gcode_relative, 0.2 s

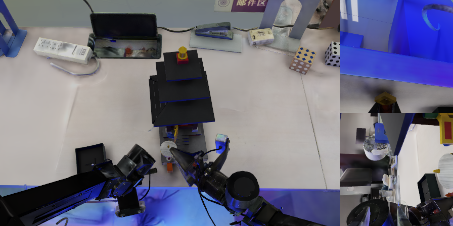R 268 -7 177, 66 74 -12, -3 -14 -99, 26. L 277 130 14, 40 8 -91, -19 98 0, 14. Camera 0 -2 862, 48 1 -88, -1 -100 -1

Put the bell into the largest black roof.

T1 G91 G1 X0.0 Y0.0 Z0.0 A0.0 B0.0 C0.0 S26.5
T2 G91 G1 X2.3 Y4.2 Z17.5 A-2.6 B-0.4 C3.1 S0.0
